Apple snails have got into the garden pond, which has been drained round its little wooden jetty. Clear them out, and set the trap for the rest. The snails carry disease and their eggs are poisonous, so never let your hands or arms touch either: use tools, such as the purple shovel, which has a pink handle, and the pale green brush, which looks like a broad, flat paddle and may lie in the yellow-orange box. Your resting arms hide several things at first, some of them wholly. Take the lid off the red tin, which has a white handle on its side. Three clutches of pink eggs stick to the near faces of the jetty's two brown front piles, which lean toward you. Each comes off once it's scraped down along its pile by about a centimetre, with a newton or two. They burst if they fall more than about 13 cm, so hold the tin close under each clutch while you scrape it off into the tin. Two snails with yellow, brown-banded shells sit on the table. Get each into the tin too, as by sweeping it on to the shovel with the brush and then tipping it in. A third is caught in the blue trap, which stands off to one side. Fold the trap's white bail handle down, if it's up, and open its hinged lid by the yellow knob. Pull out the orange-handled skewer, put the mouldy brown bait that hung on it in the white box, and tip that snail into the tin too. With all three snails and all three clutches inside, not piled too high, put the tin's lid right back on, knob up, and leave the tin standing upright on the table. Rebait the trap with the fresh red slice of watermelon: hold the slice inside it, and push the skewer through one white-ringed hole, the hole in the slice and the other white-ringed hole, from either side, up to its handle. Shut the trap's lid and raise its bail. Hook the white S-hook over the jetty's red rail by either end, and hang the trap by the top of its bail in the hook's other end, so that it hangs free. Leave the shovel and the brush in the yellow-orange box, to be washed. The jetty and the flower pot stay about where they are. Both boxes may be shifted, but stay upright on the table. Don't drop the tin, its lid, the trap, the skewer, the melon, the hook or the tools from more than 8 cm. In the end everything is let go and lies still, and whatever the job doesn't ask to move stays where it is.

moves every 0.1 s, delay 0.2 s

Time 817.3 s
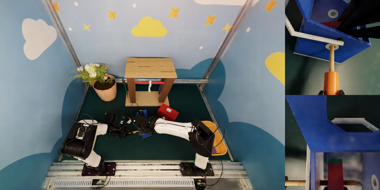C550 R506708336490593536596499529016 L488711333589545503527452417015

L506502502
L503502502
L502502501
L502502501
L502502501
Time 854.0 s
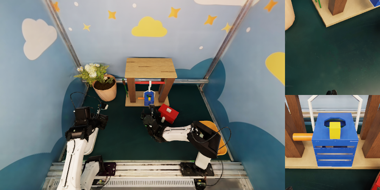C550 R517689365498526597600503501090 L447671342534564569590499456000

hold
hold
hold
hold
hold
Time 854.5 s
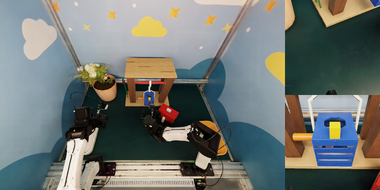C550 R517689365498526597600502501090 L447671342534564569590499456000

hold
hold
hold
hold
hold
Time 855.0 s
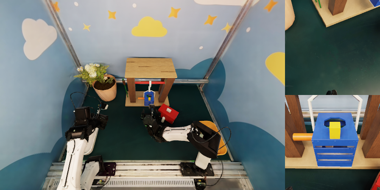C550 R517689365498526597600503501090 L447671342534564569590499456000

done
